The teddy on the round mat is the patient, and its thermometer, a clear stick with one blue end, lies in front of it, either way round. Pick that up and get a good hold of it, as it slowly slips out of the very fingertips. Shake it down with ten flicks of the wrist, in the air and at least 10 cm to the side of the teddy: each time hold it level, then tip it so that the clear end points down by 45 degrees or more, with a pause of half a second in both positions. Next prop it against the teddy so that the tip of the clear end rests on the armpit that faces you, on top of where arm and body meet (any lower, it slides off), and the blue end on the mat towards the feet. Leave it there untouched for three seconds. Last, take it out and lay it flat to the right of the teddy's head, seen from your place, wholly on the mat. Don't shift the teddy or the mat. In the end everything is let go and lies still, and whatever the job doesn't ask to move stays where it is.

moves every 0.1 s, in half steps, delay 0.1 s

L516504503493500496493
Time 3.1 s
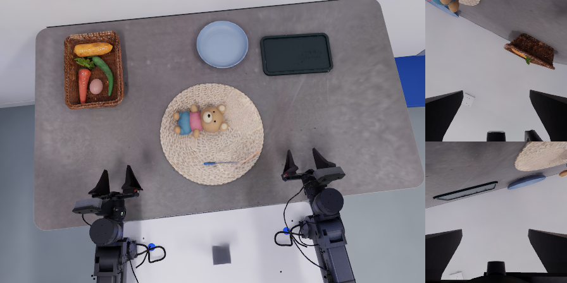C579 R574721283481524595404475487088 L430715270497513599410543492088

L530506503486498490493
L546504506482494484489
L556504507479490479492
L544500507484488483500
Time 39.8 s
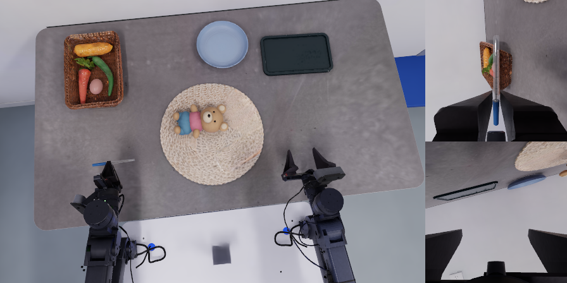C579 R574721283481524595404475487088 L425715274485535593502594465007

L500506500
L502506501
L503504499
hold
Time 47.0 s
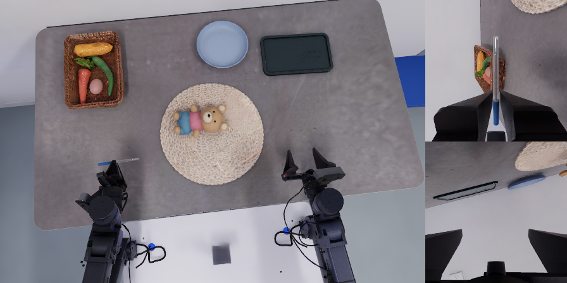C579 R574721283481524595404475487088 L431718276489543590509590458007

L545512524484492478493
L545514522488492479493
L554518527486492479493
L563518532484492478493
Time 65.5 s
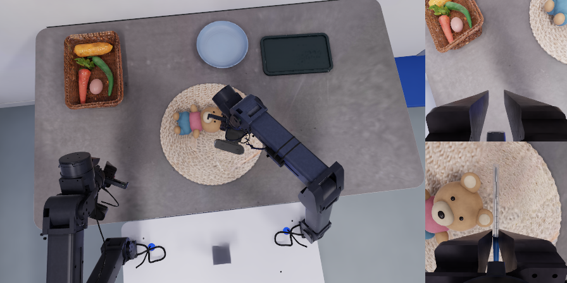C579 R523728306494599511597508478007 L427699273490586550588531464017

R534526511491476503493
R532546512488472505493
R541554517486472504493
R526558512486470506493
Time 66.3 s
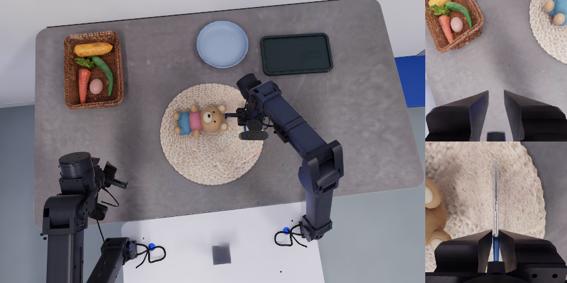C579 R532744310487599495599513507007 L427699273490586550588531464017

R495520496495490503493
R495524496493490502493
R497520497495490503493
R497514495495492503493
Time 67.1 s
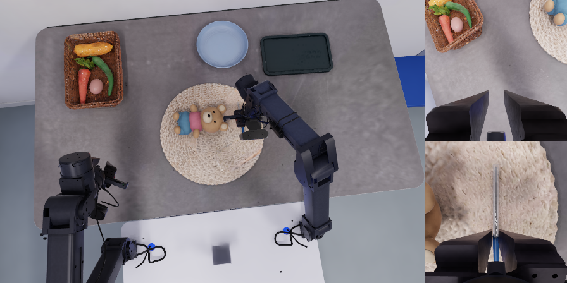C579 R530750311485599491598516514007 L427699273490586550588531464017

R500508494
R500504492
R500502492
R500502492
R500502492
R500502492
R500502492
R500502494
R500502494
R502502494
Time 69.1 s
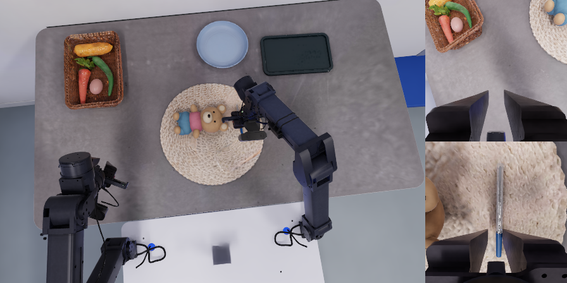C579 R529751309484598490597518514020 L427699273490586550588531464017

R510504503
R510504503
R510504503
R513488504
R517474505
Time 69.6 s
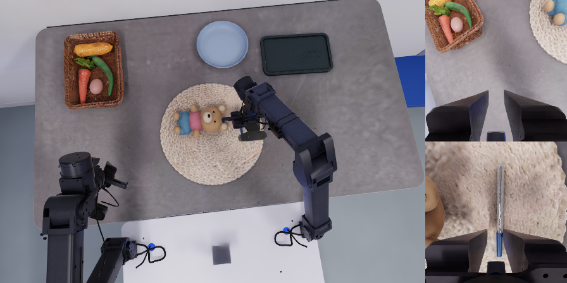C579 R529751309484598489597517514020 L427699273490586550588531464017

R529448503501504496500
R528424504506506502500
R549404492507510504500
R565400480506512506500
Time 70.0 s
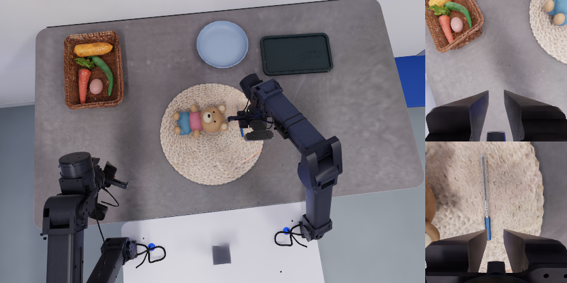C579 R536743307488599488598514511021 L427699273490586550588531464017

R576404469505512504500
R576408465505512504500
R569412467505512504500
R563414471505512504500
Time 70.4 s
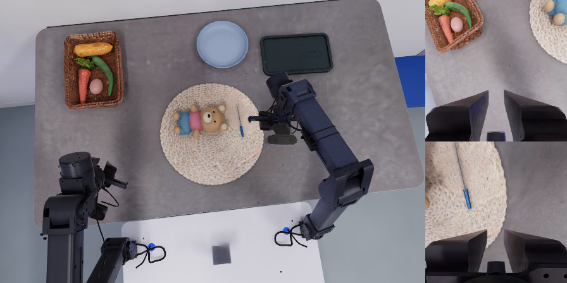C579 R552725300487599490599513500021 L427699273490586550588531464017

R546426481505508504500
R533434487505506504500
R513458498507502504500
R503474503507500504500
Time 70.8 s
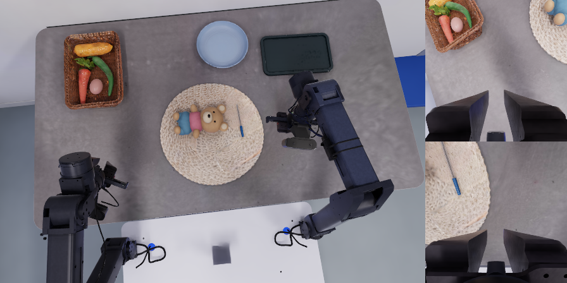C579 R560715296486599490599513494021 L427699273490586550588531464017

R496484507507498504500
R495486509509498505500
R495486511509500505500
R495486511509500505500
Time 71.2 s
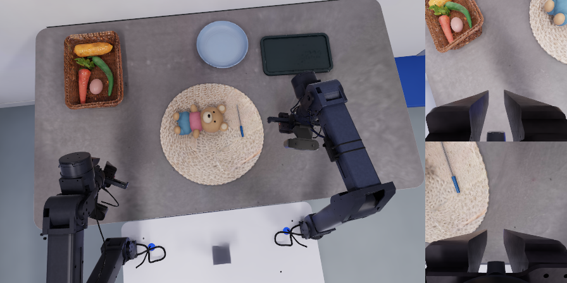C579 R560715296486599490599513495021 L427699273490586550588531464017

R495488509507500504500
R496492505
R499496504
hold
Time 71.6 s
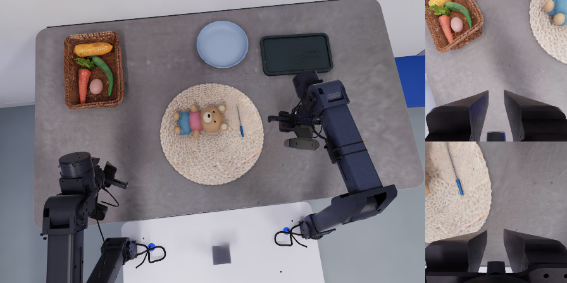C579 R560714296484599493599515495021 L427699273490586550588531464017

hold
hold
hold
hold
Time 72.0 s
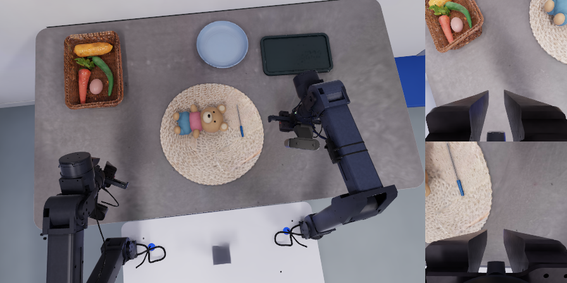C579 R560714297484599493599515495021 L427699273490586550588531464017

hold
hold
hold
hold
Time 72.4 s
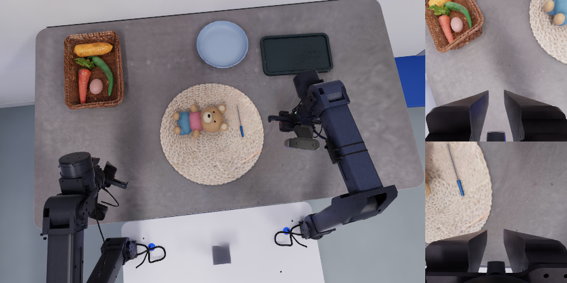C579 R560713297484599493599515495021 L427699273490586550588531464017

hold
hold
hold
hold
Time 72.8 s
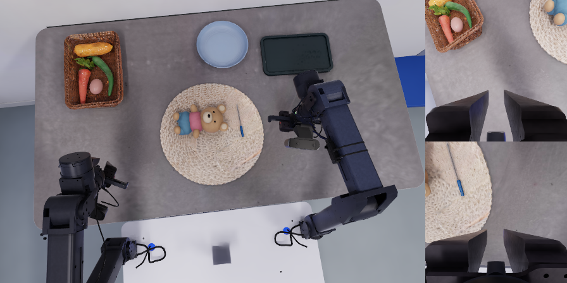C579 R560713297484599493599515495021 L427699273490586550588531464017

hold
hold
hold
hold
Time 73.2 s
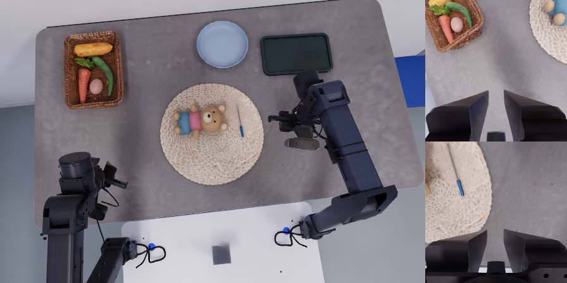C579 R560713297484599493599515495021 L427699273490586550588531464017

done
